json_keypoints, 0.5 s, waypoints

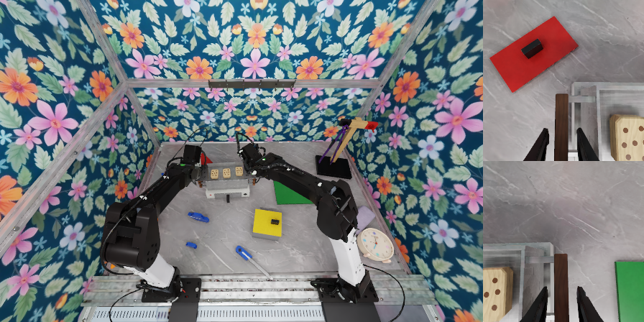R 445 4 133, 57 2 -82, 4 -100 0, 28. L 431 256 135, 58 3 -82, 5 -100 0, 30. Camera -44 63 804, 63 0 -77, 0 -100 0
{"right": {"points": [375.9, 1.1, 231.7, 443.8, 28.1, 133.4, 445.7, -20.3, 133.4]}, "left": {"points": [361.5, 252.5, 232.9, 431.9, 230.8, 134.9, 429.5, 280.4, 134.8]}}

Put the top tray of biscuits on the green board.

{"right": {"points": [376.0, 1.3, 231.7, 443.9, 25.6, 133.4, 445.6, -17.8, 133.4]}, "left": {"points": [361.5, 253.5, 230.4, 431.0, 234.9, 131.9, 428.8, 278.9, 131.9]}}
